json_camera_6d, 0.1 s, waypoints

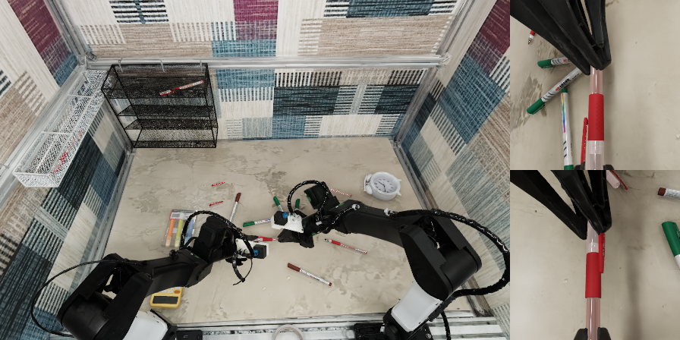R 85 210 867, -73 46 51, -3 -77 64, 8. L -4 215 862, 71 -2 70, 2 100 1, 12. Camera 880, -1 -63 -78
{"right": {"position": [0.085, 0.210, 0.867], "rotation": [-0.683, -0.451, -0.575, -0.034, -0.767, 0.641], "gripper": 0.008}, "left": {"position": [-0.004, 0.215, 0.862], "rotation": [0.703, -0.006, -0.711, 0.020, 1.000, 0.011], "gripper": 0.012}}

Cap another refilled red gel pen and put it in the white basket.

{"right": {"position": [0.089, 0.209, 0.863], "rotation": [-0.675, -0.451, -0.584, -0.039, -0.769, 0.638], "gripper": 0.000}, "left": {"position": [-0.003, 0.214, 0.857], "rotation": [0.688, -0.013, -0.726, 0.025, 1.000, 0.006], "gripper": 0.000}}
